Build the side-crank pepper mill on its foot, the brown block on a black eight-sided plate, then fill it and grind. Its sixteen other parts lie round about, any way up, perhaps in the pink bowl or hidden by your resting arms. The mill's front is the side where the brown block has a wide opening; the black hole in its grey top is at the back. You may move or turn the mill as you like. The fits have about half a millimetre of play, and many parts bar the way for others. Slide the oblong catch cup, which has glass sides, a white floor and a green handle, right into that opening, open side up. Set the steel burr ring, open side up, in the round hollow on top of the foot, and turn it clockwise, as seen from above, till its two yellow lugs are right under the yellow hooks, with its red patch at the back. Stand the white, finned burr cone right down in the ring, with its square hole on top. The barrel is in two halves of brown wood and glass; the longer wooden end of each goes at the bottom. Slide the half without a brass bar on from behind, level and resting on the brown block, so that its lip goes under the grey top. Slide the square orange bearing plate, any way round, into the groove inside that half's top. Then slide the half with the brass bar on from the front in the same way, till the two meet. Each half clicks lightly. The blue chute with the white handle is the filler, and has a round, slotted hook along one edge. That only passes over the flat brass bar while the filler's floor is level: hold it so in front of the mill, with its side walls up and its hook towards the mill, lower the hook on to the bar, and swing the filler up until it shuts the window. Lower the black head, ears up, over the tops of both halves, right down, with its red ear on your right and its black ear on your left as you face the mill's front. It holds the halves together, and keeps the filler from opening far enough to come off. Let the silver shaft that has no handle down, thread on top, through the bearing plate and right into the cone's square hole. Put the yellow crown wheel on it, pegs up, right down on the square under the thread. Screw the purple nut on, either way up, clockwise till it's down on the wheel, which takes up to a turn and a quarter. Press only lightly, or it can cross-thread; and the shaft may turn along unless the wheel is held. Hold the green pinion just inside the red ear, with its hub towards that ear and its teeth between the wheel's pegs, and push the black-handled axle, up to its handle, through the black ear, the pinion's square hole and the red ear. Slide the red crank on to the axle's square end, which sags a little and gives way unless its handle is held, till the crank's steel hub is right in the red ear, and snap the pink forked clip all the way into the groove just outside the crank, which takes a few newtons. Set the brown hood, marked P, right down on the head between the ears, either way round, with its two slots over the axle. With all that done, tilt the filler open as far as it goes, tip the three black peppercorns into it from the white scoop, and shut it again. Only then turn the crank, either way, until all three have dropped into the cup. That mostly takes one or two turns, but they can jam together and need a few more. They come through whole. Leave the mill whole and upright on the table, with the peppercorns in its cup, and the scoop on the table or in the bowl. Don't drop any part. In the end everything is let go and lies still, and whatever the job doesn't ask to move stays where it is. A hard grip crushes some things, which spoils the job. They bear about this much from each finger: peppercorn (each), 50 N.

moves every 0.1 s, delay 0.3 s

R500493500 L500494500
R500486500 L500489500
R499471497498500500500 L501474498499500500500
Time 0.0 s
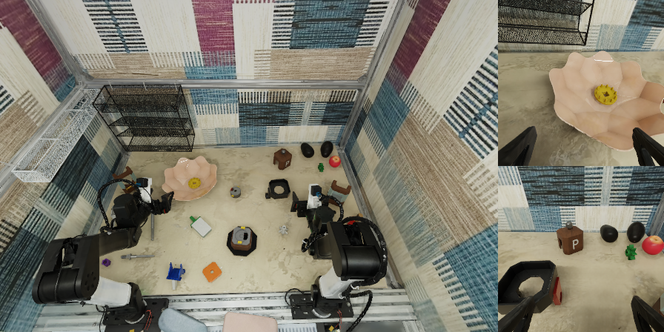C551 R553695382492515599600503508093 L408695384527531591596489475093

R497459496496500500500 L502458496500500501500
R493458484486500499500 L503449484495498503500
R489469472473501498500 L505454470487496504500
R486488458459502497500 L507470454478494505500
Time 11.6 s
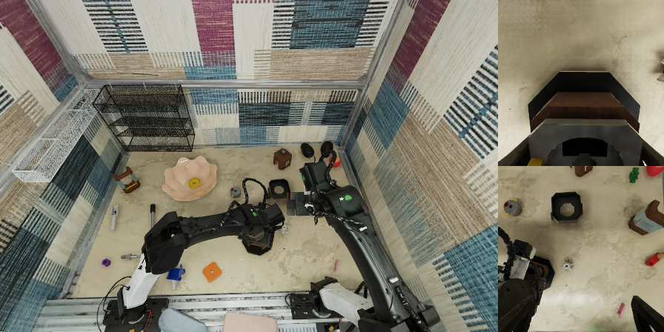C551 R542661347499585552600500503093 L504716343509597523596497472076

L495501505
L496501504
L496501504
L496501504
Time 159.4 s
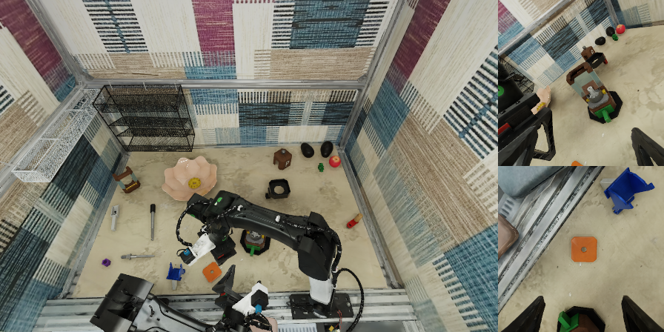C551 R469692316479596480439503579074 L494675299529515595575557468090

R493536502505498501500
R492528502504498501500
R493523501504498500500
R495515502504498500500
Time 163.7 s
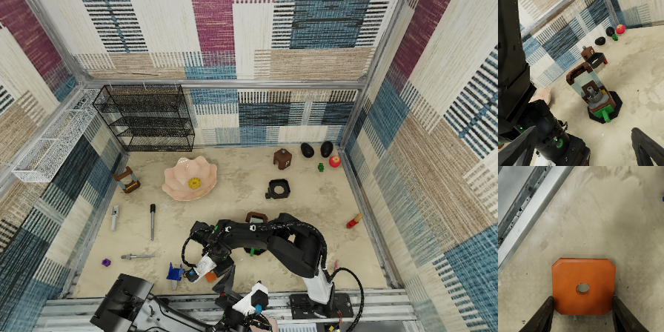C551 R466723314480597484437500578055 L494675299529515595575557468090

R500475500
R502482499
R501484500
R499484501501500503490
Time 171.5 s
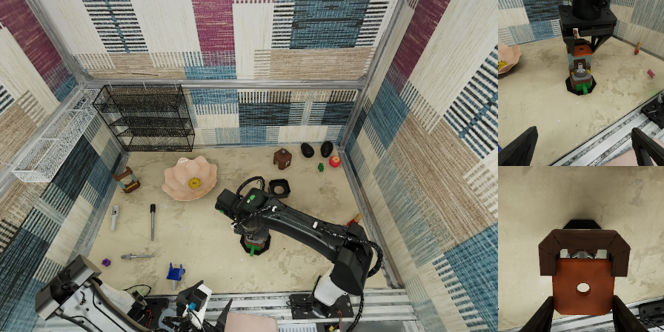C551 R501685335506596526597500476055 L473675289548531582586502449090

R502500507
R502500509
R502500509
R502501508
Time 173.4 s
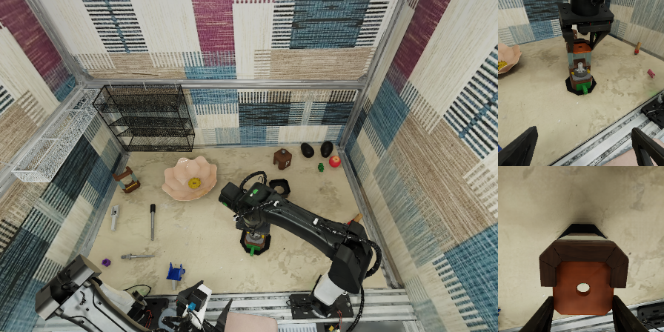C551 R502685339505597524597501476055 L473675289548531582586502449090

R500501498
R500501498
R500501498
R501501498
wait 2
R501501498499500499515
R501501498499500499515
R500498497499500499512
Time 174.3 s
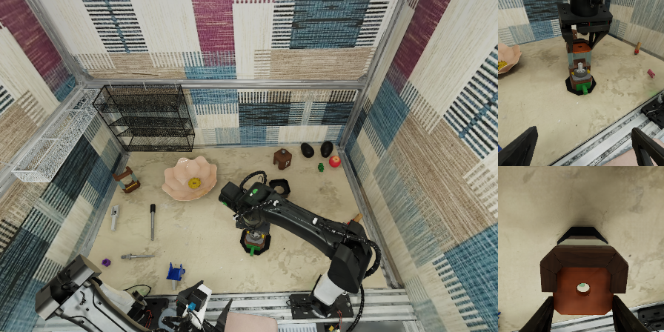C551 R502685339505597525597501476055 L473675289548531582586502449090

R499494495
R498487494499499501500
R499481493
R498473491
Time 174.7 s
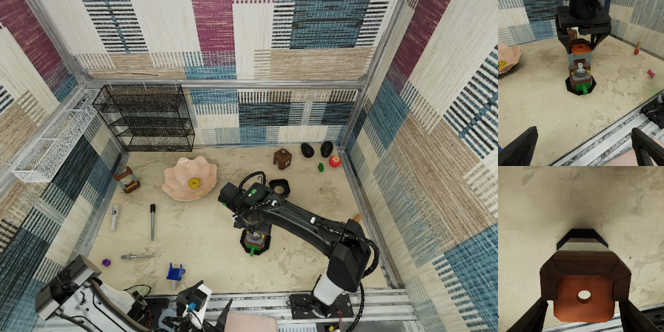C551 R502686340507596526597500476069 L473675289548531582586502449090

R499468489
R500472487
R502478487
R503487488497500499500
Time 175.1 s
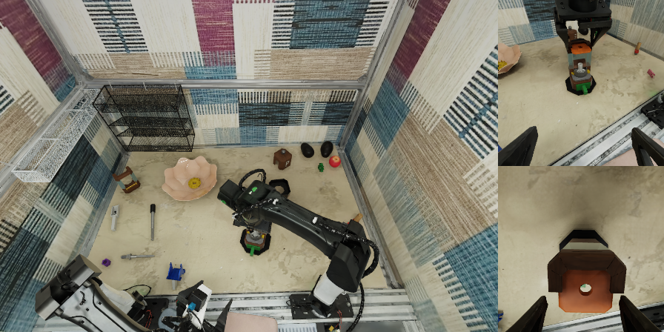C551 R501681340505596527597502476070 L473675289548531582586502449090

R503491489
R502493491
R501493492
R500493492
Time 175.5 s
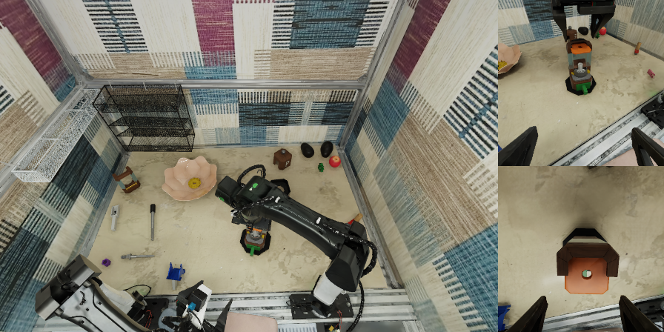C551 R501677339505596527597501476070 L473675289548531582586502449090

R500493492
R500494493
R500496495
R500497497
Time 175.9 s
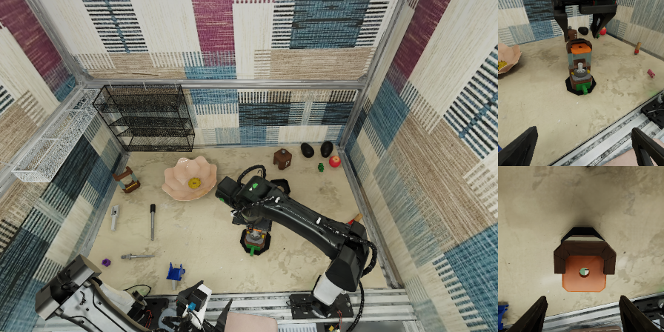C551 R501677339506596526597500476070 L473675289548531582586502449090

R499498497
R498499498
R499500498
R499500499
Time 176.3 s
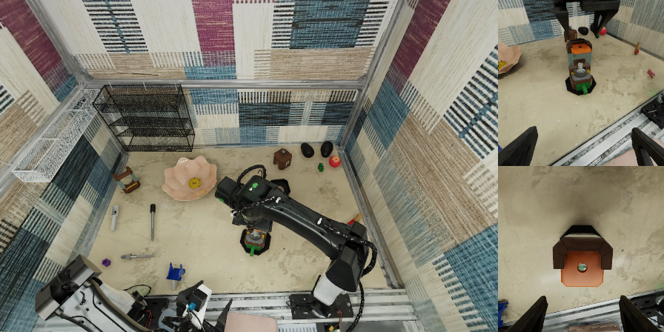C551 R501676338507596526597500476070 L473675289548531582586502449090

hold
hold
hold
R506500500500496504500 L496499507500498500500
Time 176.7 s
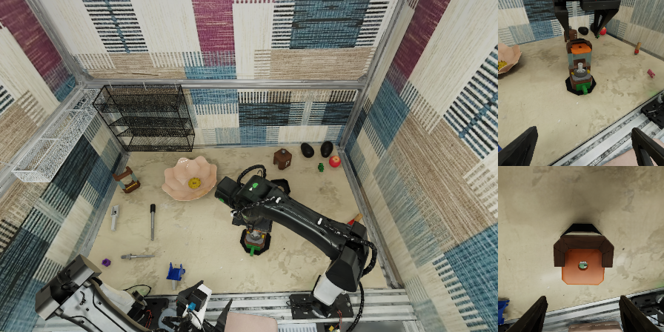C551 R501675337506597525597500476070 L473675289548531582586502449090

R511501500499492507500 L492497515500497500500
R522503498500481515500 L481494530500493500500
R527503498501472521500 L472492543501490501500
R525505496508463524500 L465492547502488502500
R514503496515457526500 L463493546502489503500
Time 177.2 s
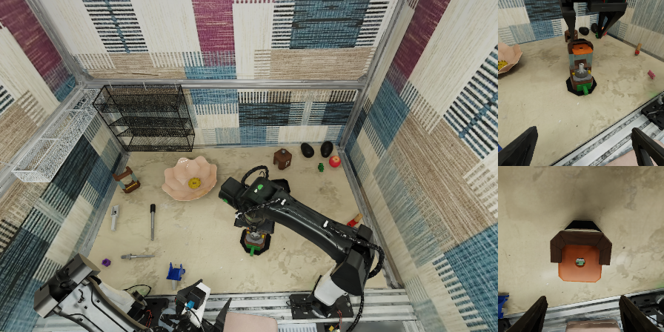C551 R503676336501597524598504480070 L472674291547532583587500451090

R504504497524454524500 L459496543503489504500
R498503499530453522500 L455497543503488505500
R496503501532456518500 L451500539504488505500
R496502502533458516500 L449502537504487505500
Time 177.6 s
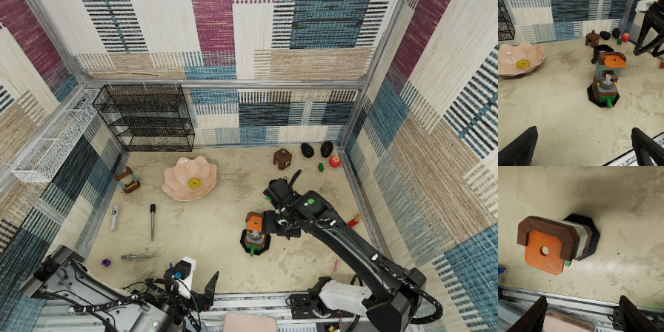C551 R518679331470592526595528509070 L459671307534532588594497465090

R498503504527462513500 L450511534501485507500
R500504504522465511500 L451517532497484507500
R499501503518469510500 L459531529490482507500
R498501501516472510500 L465544527482482505500
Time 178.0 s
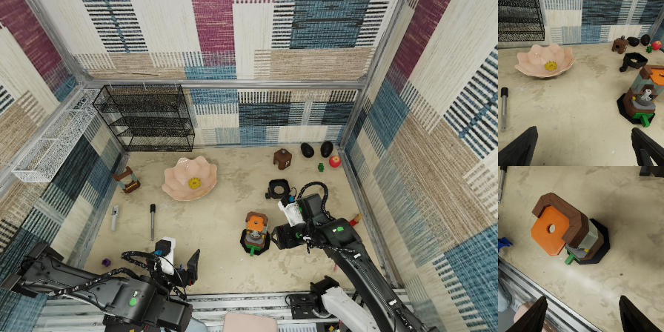C551 R521682330449579533583536543070 L444672319521532592598497479090

R498499498514477511500 L473548527479484501500
R498498497512481511500 L480549527479488497500
R496498496510485510500 L482539532485494491500
R495498496507488508500 L483530539491498489500
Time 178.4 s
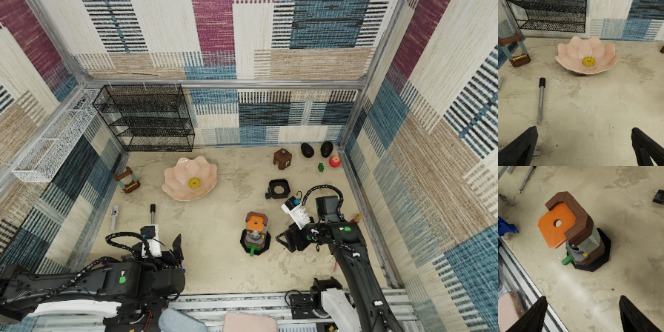C551 R524683331436570532569533564070 L426680330494540592600500507090

R494498496505492506500 L479513543502503490500
R495499497503494505500 L479497547510508494500
R496499498502496505500 L475482544518511501500
R497500498501497504500 L471469541523512508500
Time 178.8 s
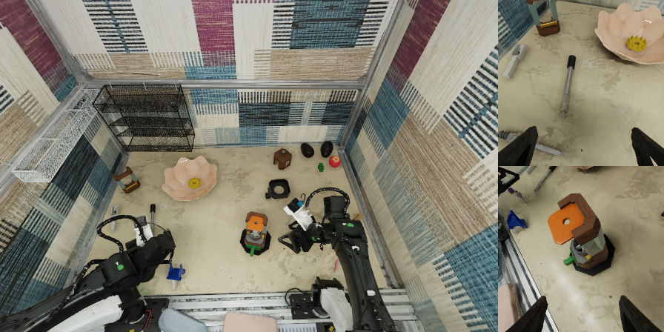C551 R525683331429564529559532574070 L410694338475555580595499530090

R498500499500498503500 L471459540524511513500
L471453540524509516500
L478454549519505513500
L483459555515501510500
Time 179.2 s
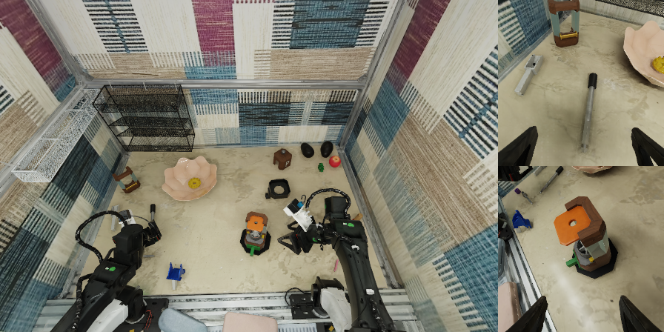C551 R524683331426561528555532577070 L392694347469545584593496537090

L485465564513497506500
L480460571516493504500
L476467571518490504500
L472475569519487503500
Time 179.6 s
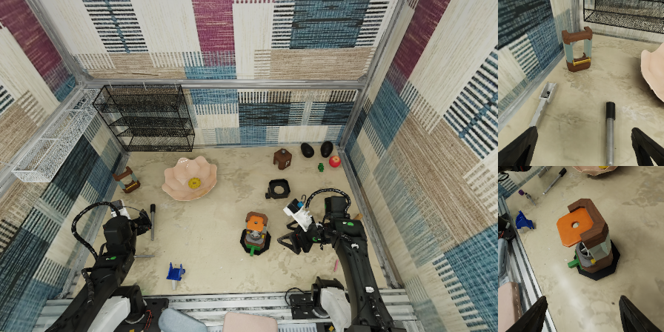C551 R524683331425560527554533577070 L384693360464542583593505537090

L471490563517487503500
L471500558517486502500
L471507552517486501500
L473513547517487501500
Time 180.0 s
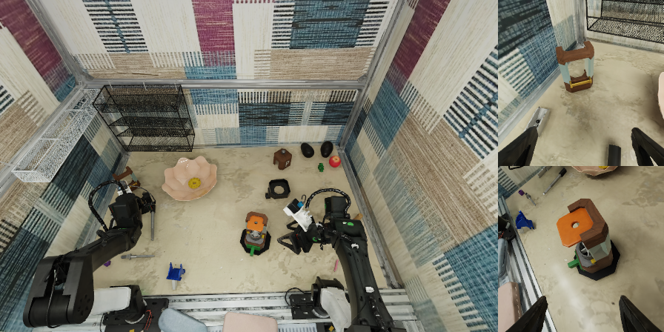C551 R524683331425560527554533577070 L379694377455539581589508546090

L475515539516488501500
L477516533515489501500
L479512527515491501500
L480510525514493501500
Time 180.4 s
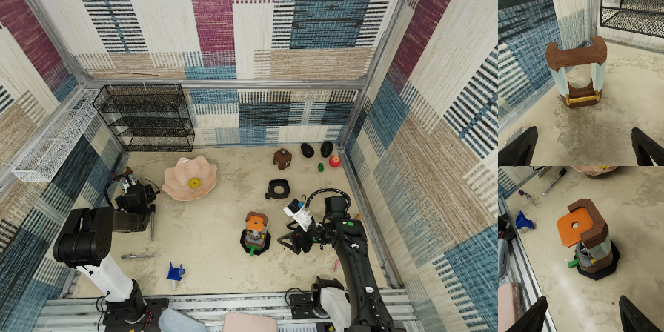C551 R524683331425560527554533577070 L372705391444536575582509557090

L483502520513495500500
L486496518511497500500
L491491513510498500500
L494490511509499500500
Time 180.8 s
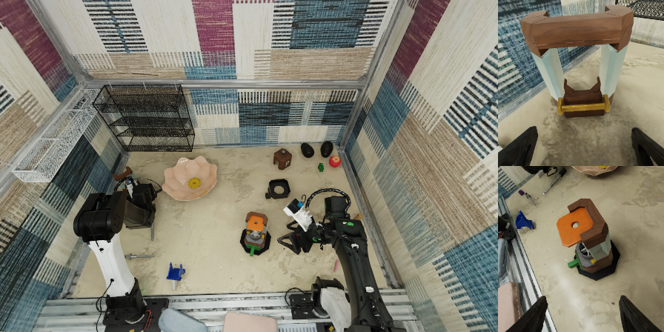C551 R524683331425560527554533577070 L367715398438532571577508564090

L496494507508500500500
L497496506507500499500
L497496506506500499500
L497497506506500499500
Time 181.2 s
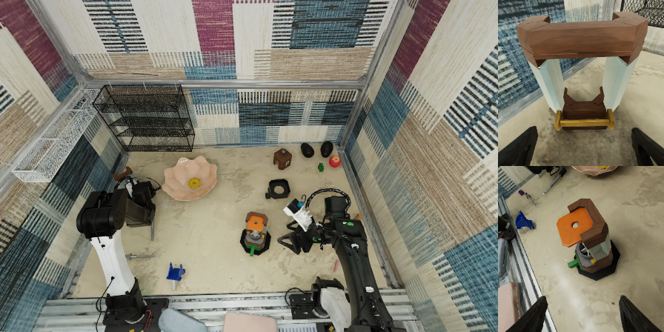C551 R524683331425560527554533577070 L365714400436529571575506566090

L497497505505500500500
L499496505504501500500
L500496503503501500500
L501496503
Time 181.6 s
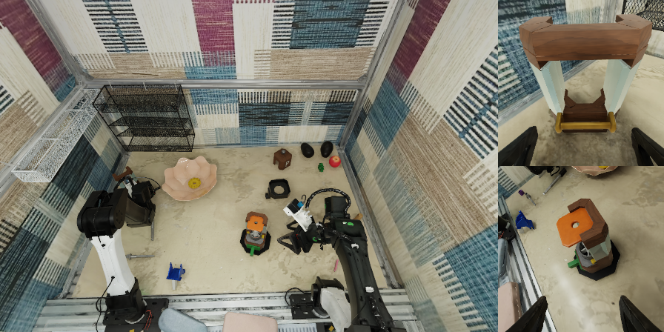C551 R524683331425560527554533577070 L364715401435527571575504566090

L501499502
hold
hold
L501502500
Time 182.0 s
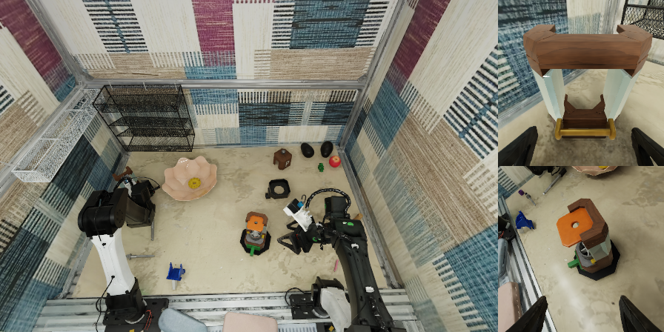C551 R524683331425560527554533577070 L364713402435525572575501566090

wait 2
L500502499
hold
L500502499
hold
L497503502
L495504504
L490505510500499500500
L486506513
L486506514
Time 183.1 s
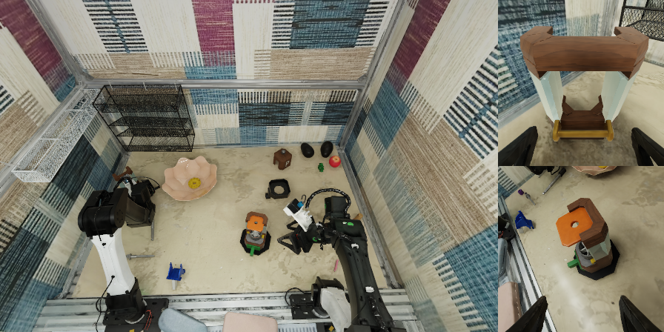C551 R524683331425560527554533577070 L363714402436525573575501566090

L487506512
L491505509
L494505507
L497504504
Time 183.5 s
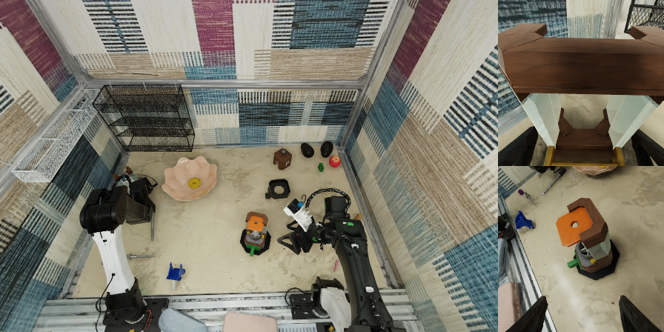C551 R524683331425560527554533577070 L359715406435524572574500567090

L499504502
L500503500
hold
hold
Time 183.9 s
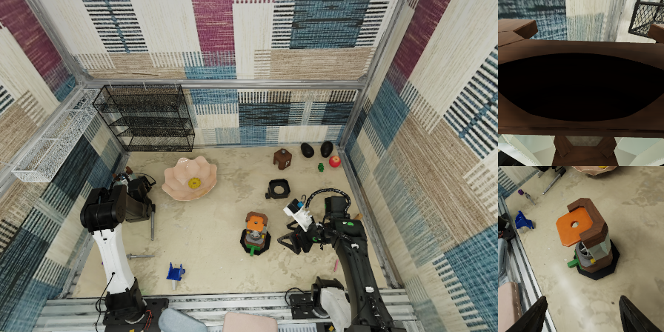C551 R524683331425560527554533577070 L357716409435524572574499567090

L500501500498500501475
L500501500498500501475
L500501500498500501486
L500501500499500501490
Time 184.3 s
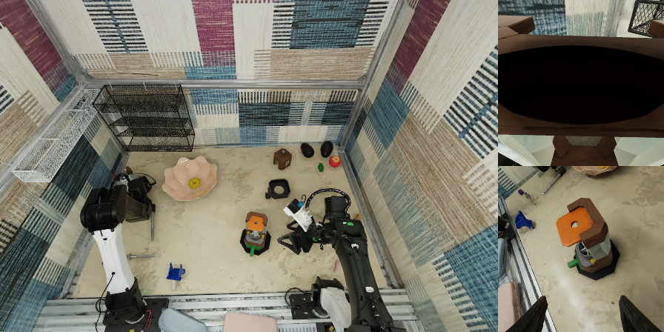C551 R524683331425560527554533577070 L357716409435524572574499567085

L500501500499500501490
L500500500499500501490
L500494499
L500487499
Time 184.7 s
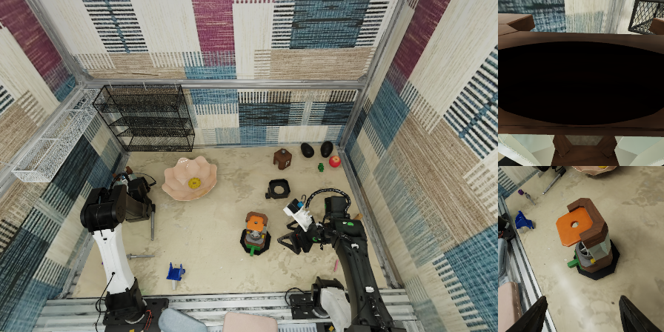C551 R524683331425560527554533577070 L357716409435524572574500567076

L500477499
L500467499
L500468499
L500469500504499500490
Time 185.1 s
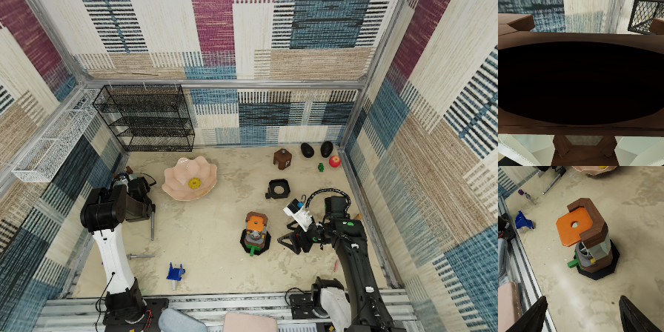C551 R524683331425560527554533577070 L357716409435525572575501567076

L499470502507499501490
L499470503508499501490
L499470503509499501490
L499470503509499501490
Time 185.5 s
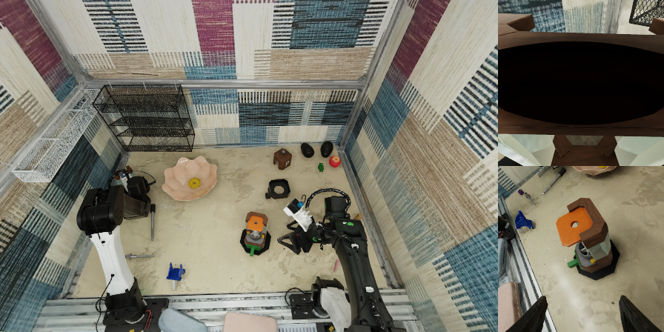C551 R524683331425560527554533577070 L358715408436531570575506566076

L499471504509499501490
L499476503508499501490
L499485502506499500490
L499493501504499500490
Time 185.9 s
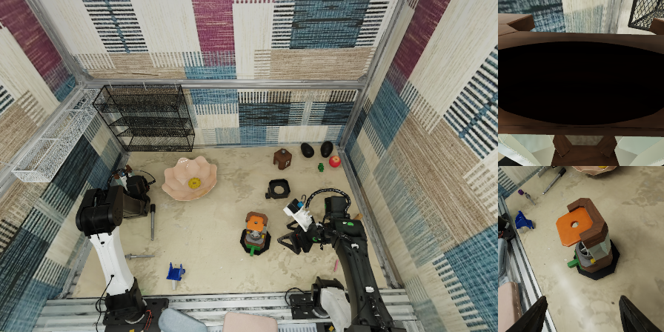C551 R524683331425560527554533577070 L357712408435529571575505566076

L499498500
hold
hold
hold
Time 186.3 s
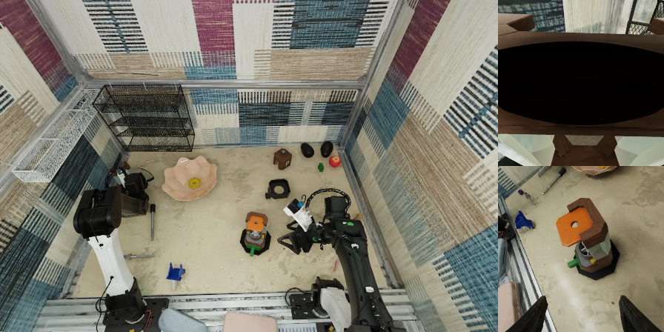C551 R524683331425560527554533577070 L357708409435526572574502567076

L500502499
L500503499
L500503499
L500503500
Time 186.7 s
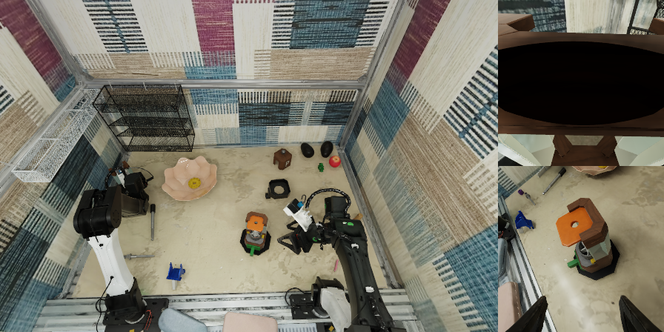C551 R524683331425560527554533577070 L357707409435524572574501567076

L500502500
L501502500
L509498495499502500490
L516494490499504500490
L530483476500507500490
L544468469502511500490
L554457464503514501490
L557454464504515501490
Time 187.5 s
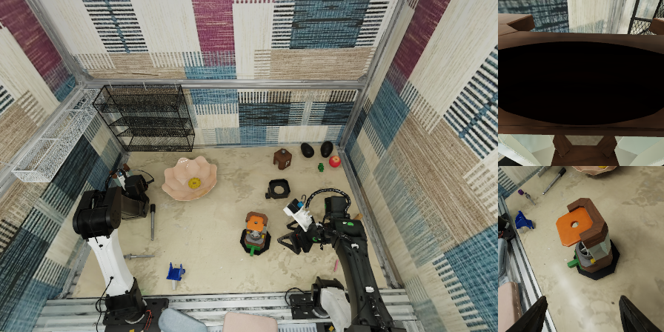C551 R524683331425560527554533577070 L359709405435527571575503567076

L556460462502515500490
L556470459498515500490
L555477456495514500490
L554481455494514501490
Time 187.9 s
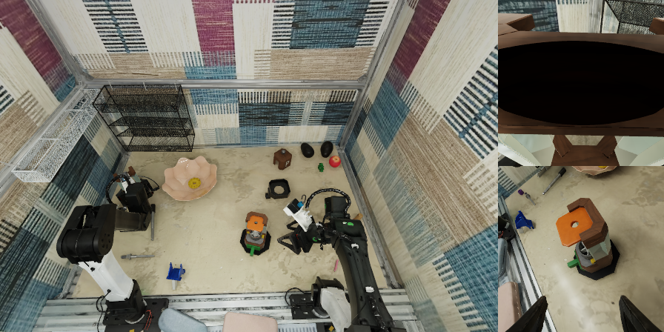C551 R524683331425560527554533577070 L377693391446522582583499555076

L553483453493512501490
L550487452491511502490
L549489451490510503490
L546492450488510504490
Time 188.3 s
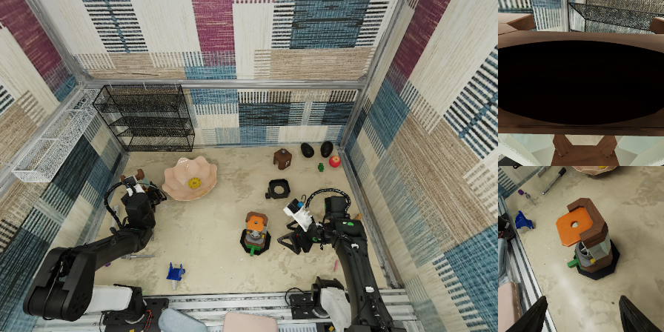C551 R524683331425560527554533577070 L396679377462518591592496539076

L544494449487509505490
L543490451488508506490
L541482452491506506490
L539479452493505507490
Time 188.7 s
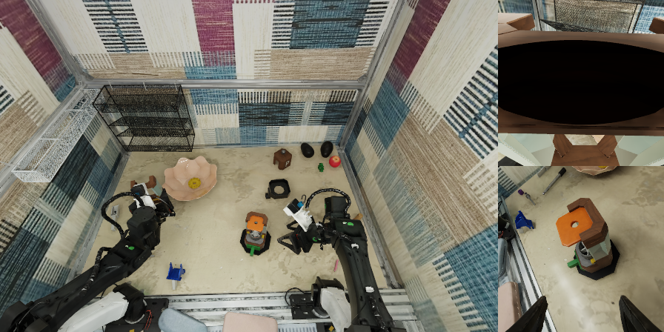C551 R524683331425560527554533577070 L413670363477517596597494524076

L535478451494504508490
L532477452495503509490
L532477452497503510490
L532476452499503511490
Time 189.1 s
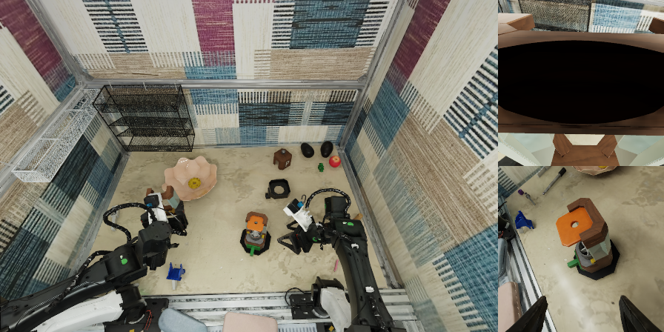C551 R524683331425560527554533577070 L436660346498522597600492504076

L529493462501502512490
L525506472503502512490
L523526487505501510490
L526539499506501509490
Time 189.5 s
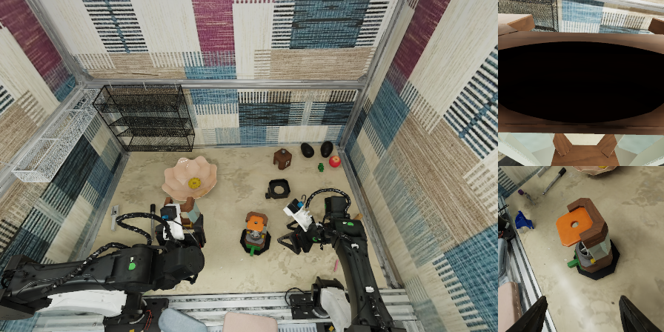C551 R524683331425560527554533577070 L453653332509528596599492493076

L533550505507502508490
L543555506507504508490
L547553506506505507490
L548550506505506505490
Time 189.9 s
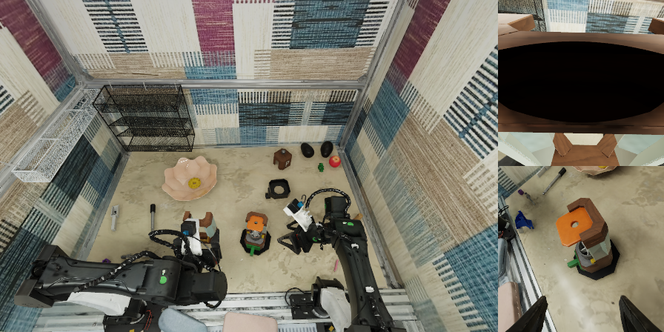C551 R524683331425560527554533577070 L464663326513529595599494489076

L546546505505506504490
L544546505504506504490
L540543504503505505490
L537540504502505505490
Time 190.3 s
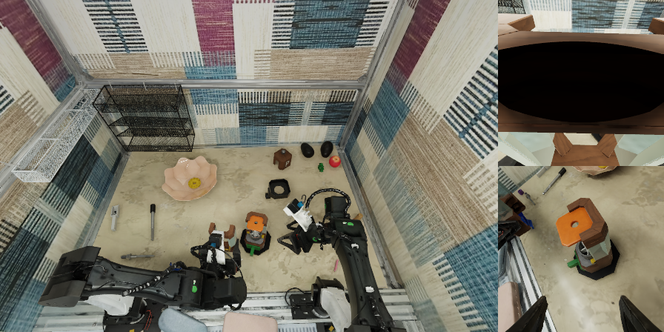C551 R524683331425560527554533577070 L480684327518526595598497483076

L531535504502504505490
L529531504502504504490
L524522508501503504490
L521516511501503503490
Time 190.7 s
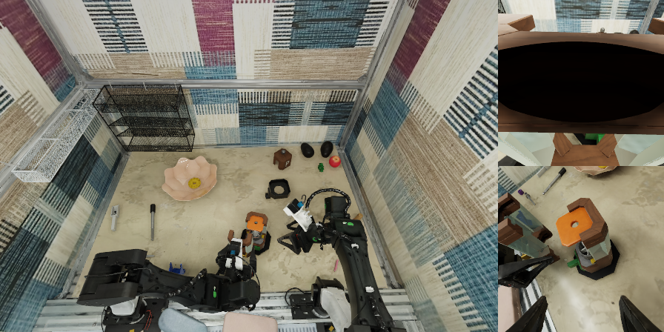C551 R524683331425560527554533577070 L490696328522525594598498478076

L514509513501502504490
L510506512501501505490
L506506507501501506490
L505507503501501507490
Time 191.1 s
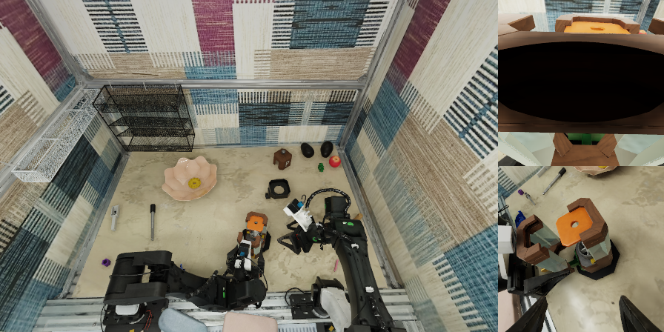C551 R524683331425560527554533577070 L497703330525524594597496475076

L503509501501501508490
L502510501500501509490
L501510501500501508490
L501510501500501508490
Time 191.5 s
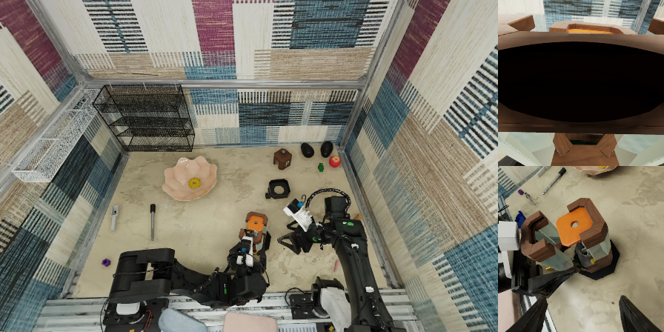C551 R524683331425560527554533577070 L499702332525523594597494475076

L500510500500501508490
L499508500500500507490
L498504500500500504490
hold
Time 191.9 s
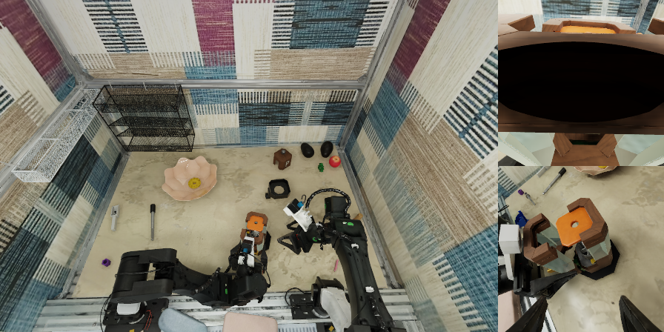C551 R524683331425560527554533577070 L499703332526523594597497475076

hold
hold
hold
L500500503
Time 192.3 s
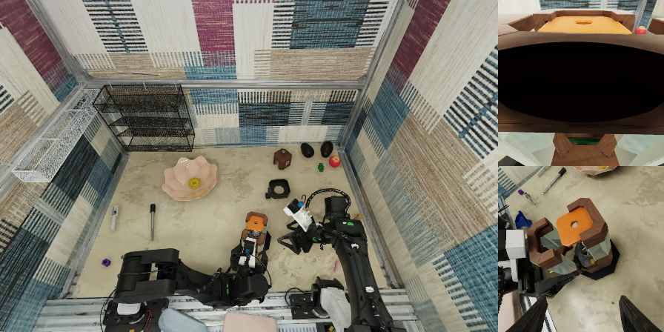C551 R524683331425560527554533577070 L499704332525525594597501474076

L501501505499499498490
L501503506
L503505504
L504504502500500497490
L504502502500501497490
L504502505
